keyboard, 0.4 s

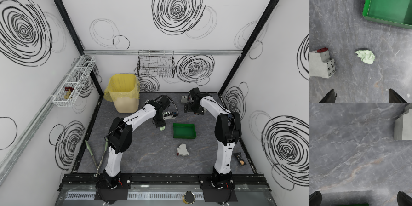R 293 800 583, 3 96 27, 99 1 -14, 93. L 45 776 482, 17 96 20, 18 17 -97, 65. Camera 888, 0 76 65, 100 0 0

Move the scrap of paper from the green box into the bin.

R> d50 f3 w24 q2 L> d25 f16 w27 k5 e5 j4 x1
